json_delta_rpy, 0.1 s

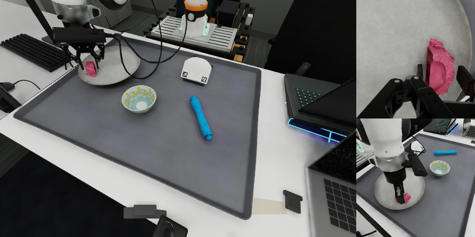R 590 -231 53, 15 -13 -98, 72 -66 20, 52. Camera 900 303 421, -51 -22 -83, -42 91 2

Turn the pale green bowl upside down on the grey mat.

{"arm": {"position": {"x": 0.1, "y": 0.0, "z": 2.1}, "grip": 0.58}}
